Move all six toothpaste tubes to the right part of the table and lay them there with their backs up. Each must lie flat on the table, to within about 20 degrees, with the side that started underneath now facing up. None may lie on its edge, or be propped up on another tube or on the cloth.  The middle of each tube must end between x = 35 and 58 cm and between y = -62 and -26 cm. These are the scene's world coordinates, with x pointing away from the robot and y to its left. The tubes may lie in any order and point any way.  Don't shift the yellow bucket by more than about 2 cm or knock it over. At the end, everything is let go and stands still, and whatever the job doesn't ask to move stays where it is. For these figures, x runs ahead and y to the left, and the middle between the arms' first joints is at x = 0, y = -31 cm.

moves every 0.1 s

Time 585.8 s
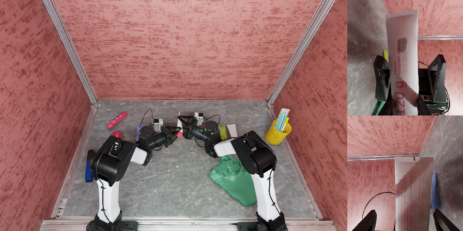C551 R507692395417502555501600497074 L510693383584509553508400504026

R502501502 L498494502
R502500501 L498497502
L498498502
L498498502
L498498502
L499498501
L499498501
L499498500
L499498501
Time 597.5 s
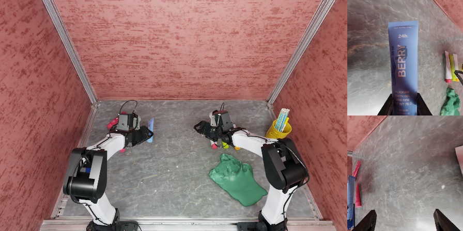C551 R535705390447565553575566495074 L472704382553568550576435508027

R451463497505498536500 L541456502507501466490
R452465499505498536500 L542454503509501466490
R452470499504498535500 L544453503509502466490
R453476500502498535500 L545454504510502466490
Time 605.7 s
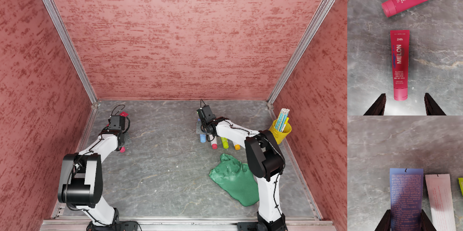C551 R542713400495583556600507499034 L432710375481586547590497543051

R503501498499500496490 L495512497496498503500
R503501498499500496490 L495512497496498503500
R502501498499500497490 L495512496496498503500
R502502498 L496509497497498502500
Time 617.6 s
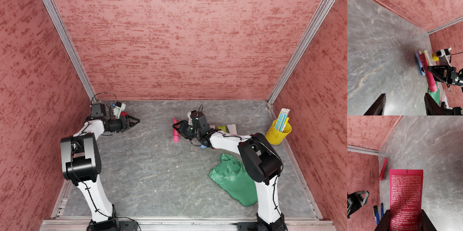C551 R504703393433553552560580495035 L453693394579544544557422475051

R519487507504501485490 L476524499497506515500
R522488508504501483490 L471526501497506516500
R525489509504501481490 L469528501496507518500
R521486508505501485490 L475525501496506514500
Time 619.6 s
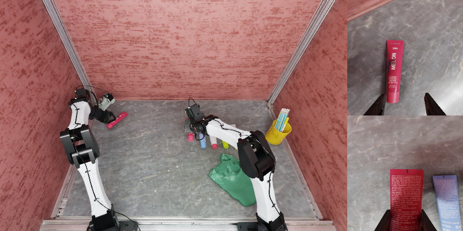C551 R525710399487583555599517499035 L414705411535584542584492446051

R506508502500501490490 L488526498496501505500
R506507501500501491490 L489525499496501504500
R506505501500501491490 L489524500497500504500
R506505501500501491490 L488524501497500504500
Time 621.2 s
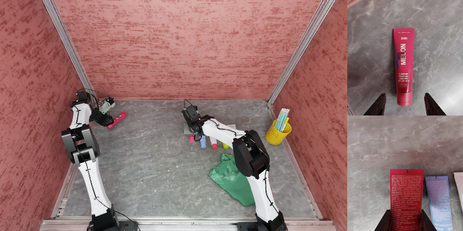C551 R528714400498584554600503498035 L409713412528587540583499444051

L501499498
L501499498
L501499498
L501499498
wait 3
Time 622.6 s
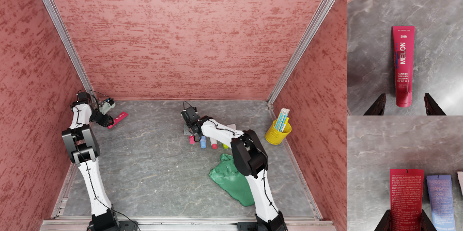C551 R528717399499585553600501500035 L409716412529588539583498444051

R501517497497498499490 L501521509
R501514497497498499490 L501517509
R501513497497498500490 L502514510
R501514497497498500490 L502516509
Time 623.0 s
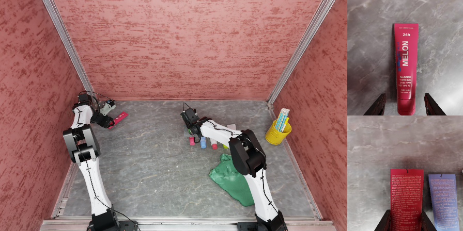C551 R528720399500586551600499501035 L409719413528588539583498445051

R501515497497499500490 L503518507
R502515496497499500490 L504519507
R502515496496499500490 L504519507
R502513496497499500490 L504515507
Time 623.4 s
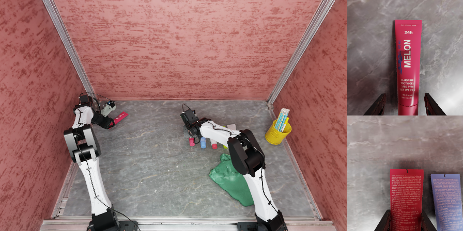C551 R528722399500586550600499502035 L408722414528588539584498445051

R502511496497499500490 L505512506
R502509497 L505509505
R502507497 L505509505
R502507497 L505508505
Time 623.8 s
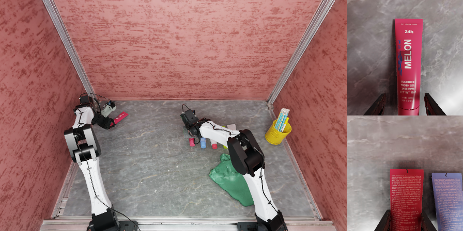C551 R528723399500587550600498502035 L408723414528588539584498445051

R502507497 L504508505
R502507497 L504507504
R502507497 L503506503
R502506497 L500502502
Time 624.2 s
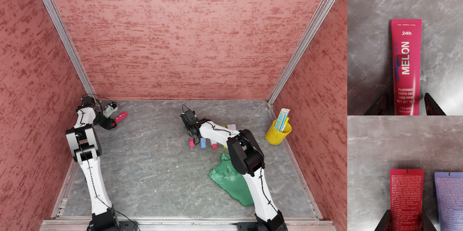C551 R527724398499587549600499503035 L410725415528588539583498444051

R502504498 L499499501
R501502499 L499497501
L499498501
L499498500
L499498500
L499498500
L499498500
L499498500
L499498500
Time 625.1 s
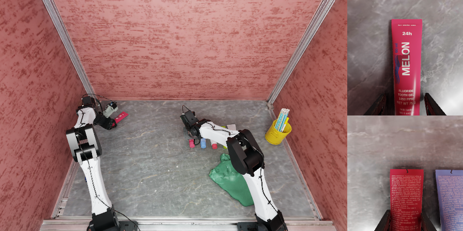C551 R528725398499588548600499503035 L410725415528588539583498444051

R500499500500500500514 L499498500500500500460
R500499500500500500513 L500498500500500500460
R500499500500500500512 L500498500501500500467
L500498500501500500473
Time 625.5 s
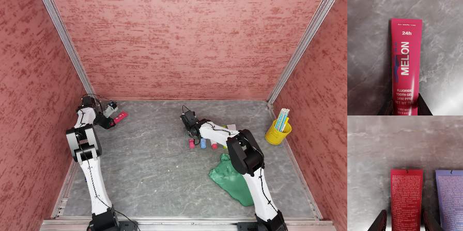C551 R528725398499588548600499503047 L410725415528588539583498444028

L500498500500500500473
L501498500500500500473
R499478503504500502500 L499482503504500501490
R497457506508500505500 L498466506507500502490
R496451504508500509500 L506454502505499497490
R495447502507500513500 L514443498504498493490
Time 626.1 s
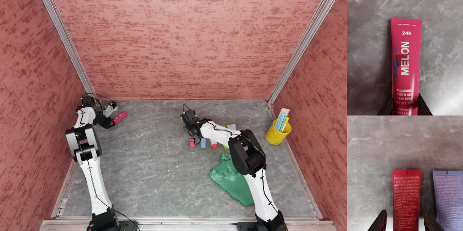C551 R527720398497586550600501504047 L410723415528588539583498445028

R492450500506501519528 L526440492501496486490
R492458498504501523528 L535440488500494480490
R494471498502502519515 L531452492501496483490
R491472497502502520500 L537460488499496480490
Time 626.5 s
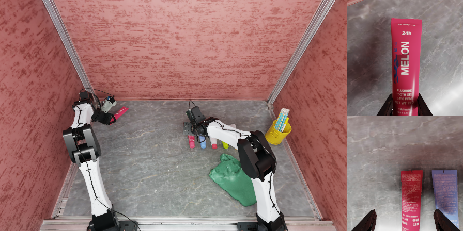C551 R526713397484584552599516503074 L416711412536584540586487451028

R486469497502502523500 L542467484497496478490
R488470497502501520500 L535474485497497481490
R487465499503501522500 L538469485498496480490
R485463499504502524500 L541464486499495478490
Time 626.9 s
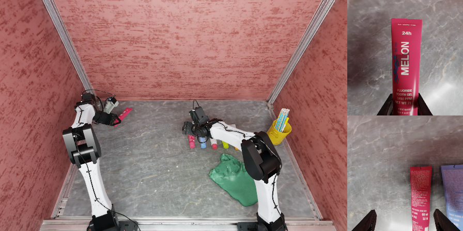C551 R524711394472582550595531502074 L425710407548580536585469457028

R488468498504502520500 L534466489500496481490
R485467498504502522500 L537464492502496480490
R482465499504502524500 L540464492502495478490
R486468500504501521500 L533470491501496482490
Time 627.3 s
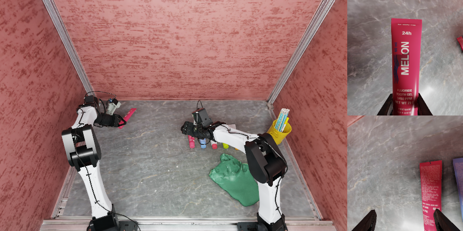C551 R521709392460576551589546500074 L434706402558573535581452466027

R484466500504501522500 L537467492502496480490
R482464500504501525500 L539465492502495478490
R485467500504501521500 L532469493502496482490
R483465500504501522500 L536467493502496480490
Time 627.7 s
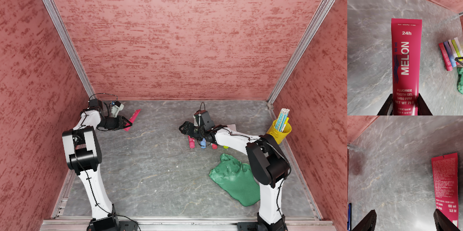C551 R517707390449570551580560498074 L443703397567565536574438474027

R481463500504502525500 L539466494503495478490
R485465500504501521500 L532470493503497481490
R482465500504501523500 L535467493503497480490
R478463501505501525500 L537465495503496478490
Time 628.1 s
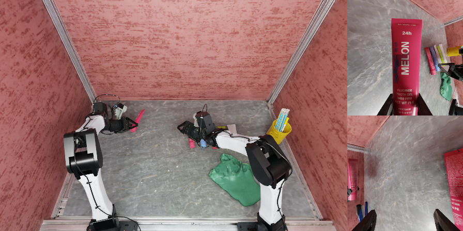C551 R514705390440561552569572496074 L452701394574555538565426482027

R482465500505501521500 L530469494503497482490
R481465501505500522500 L535468494503497480490
R478465501505500524500 L537466495504495478490
R480469500505499521500 L529470494504496482490
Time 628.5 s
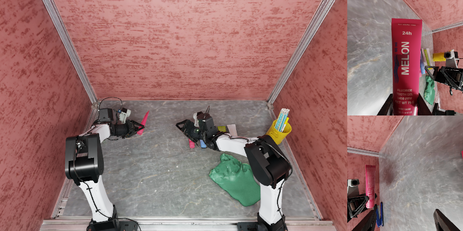C551 R510701390432549554556583495074 L462700388580545541552415492027

R478473499503499522500 L533467495505497480490
R475477499503499524500 L535463498506496478490
R479483498502499519500 L528467497506497482490
R478488498501499520500 L533466496505497481490
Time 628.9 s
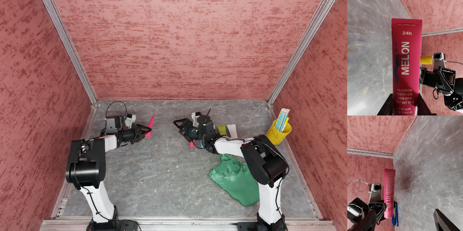C551 R505697391425535556540591496074 L472699385583533544537407500027

R477486499501499522500 L535463498506496479490
R481485500502499519500 L527465498507496483490
R481486500501498520500 L531468498507495482490
R481484500502498521500 L528468502507493482490
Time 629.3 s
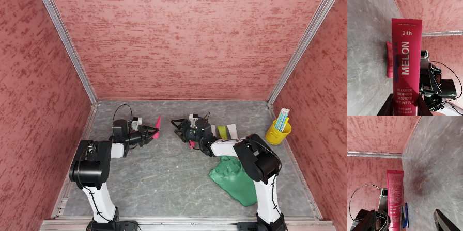C551 R501697391421524557525597495074 L482696382586520546521402504027

R482484500502498519500 L524474502507493484490
R478484502502498517500 L517481504505494486490
R476480505503498514500 L508484507505494489490
R476476508504499513500 L503485508506494491490
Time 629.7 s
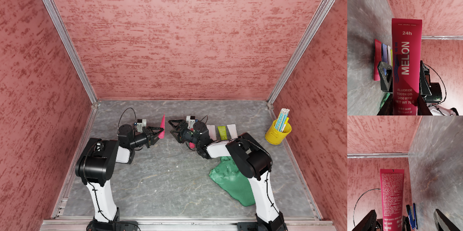C551 R496698392418515556514599494074 L488694382586511550509401506027

R479478507504499511500 L502487506506495493490
R483481506503499509500 L504489504506497494490
R485485506503500508500 L504490502505498495490
R486487506503500507500 L503491502505498496490
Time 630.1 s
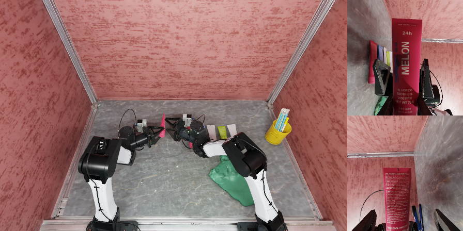C551 R491696394417509555508600495074 L489693382585506552503400507027

R486487505503501507500 L503492502505498496490
R487487505502501507500 L503493502505497497490
R489487505503501506500 L503494501505498497490
R491487504503500506500 L502494501505498498490
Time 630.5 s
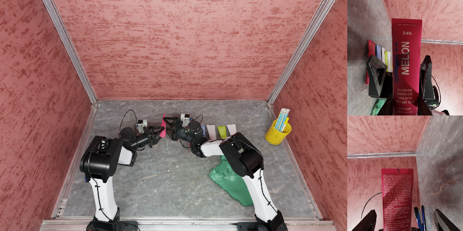C551 R489696395417507555505600495074 L490693382585504552500400507027

R494487503503500505500 L500493502506498499490
R495488502503500504500 L500494502506498499490
R495488502503500504500 L500494501506499499490
R495488502503500504500 L501495501505499500490
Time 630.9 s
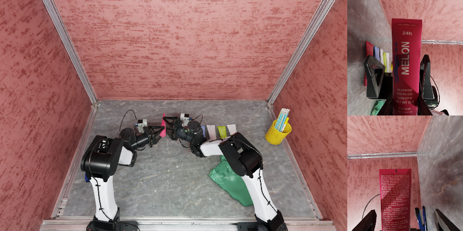C551 R488695396417505556504600496074 L490692383584502554499400505028

R496489501502500503500 L501496500503499500490
R497493500 L500497500
R499497500 L500498500
L499498500
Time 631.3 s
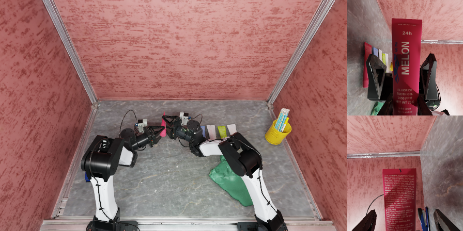C551 R487693396417503556502600497074 L490691383584501554499400503028

hold
hold
hold
R500500500500500500460
R500500500500500500460
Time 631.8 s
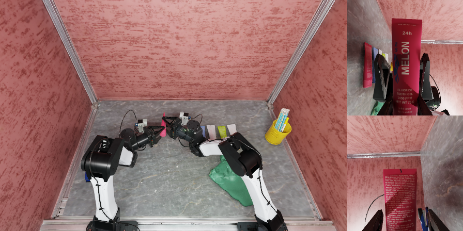C551 R487693396417502556501600498047 L490692383584501554499400504028

R500499500500500500460
R500503500499500499463 L500497501
R500502500499500499465 L500497501
R500502500499500499465 L500497501
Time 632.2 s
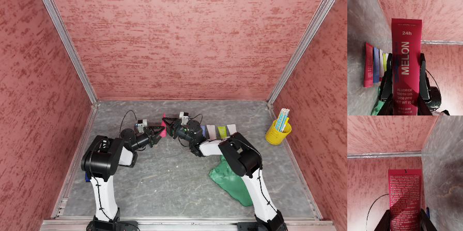C551 R487692396417502556501600498035 L490692383584502554499400504028

R500503500499500499465 L500497500
R500502500 L500497500501501500525
R500502500 L500497500501501500525
R500502499 L501497500501501500522
R500498499 L501498501
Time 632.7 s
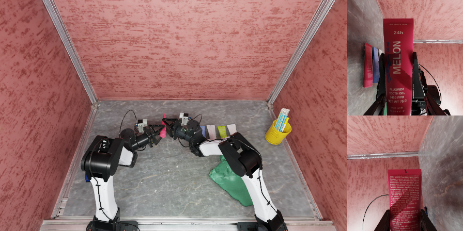C551 R487694396417505556503600495035 L490691383584501554500400502051

R500495499
R500494499502500502490
R500494499
R504495497502500497490 L496500498499499500500
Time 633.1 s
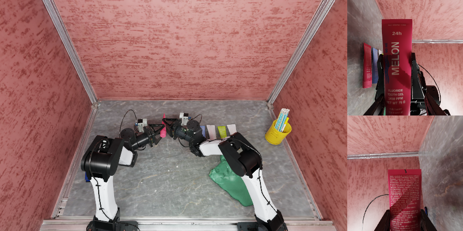C551 R487694396417505556503600496035 L490691383584501554500400502051

R509497495502500491490 L491500495
R514499493502500483490 L485501492499497500500
R520502493501500476490 L479501490499495500500
R523505495500500472490 L475500490500494500500
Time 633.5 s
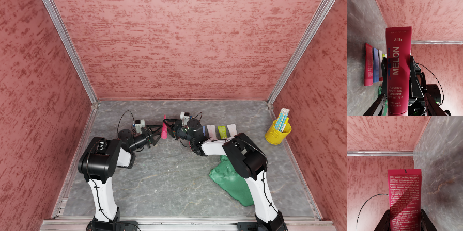C551 R489694394418515555516599497035 L486690381583501556500400502051

R524507497500500470490 L477500490500495499500
R526510500500500469490 L478502491499495500500
R528512503500501468490 L479503491498496500500
R527509506501501469490 L478503490498496500500
